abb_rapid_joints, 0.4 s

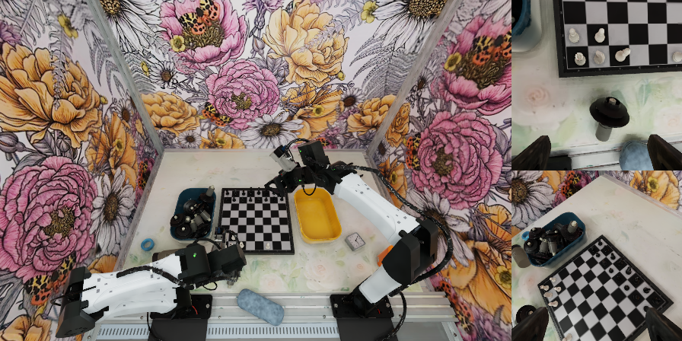R joints 31 93 88 -38 -24 -6, 352 -14 260, 36 68 -64, 78 -59 -20, 92. L joints -70 53 40 -63 -20 -66, 112 163 114, 40 -11 -91, -5 -99 10, 88. Camera -129 61 887, 64 -1 -77, 0 -100 1
T_ROB_R: MoveAbsJ [30.6,93.4,88.0,-38.2,-24.1,-6.3], vmax, fine, tool0;
T_ROB_R: g_MoveTo 91.6;
T_ROB_L: MoveAbsJ [-70.0,53.3,40.5,-62.8,-19.8,-65.9], vmax, fine, tool0;
T_ROB_L: g_MoveTo 87.7;

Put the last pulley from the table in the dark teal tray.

T_ROB_R: g_MoveTo 92.2;
T_ROB_L: MoveAbsJ [-82.9,50.4,37.2,-63.5,-24.9,-72.1], vmax, fine, tool0;
T_ROB_L: g_MoveTo 87.9;
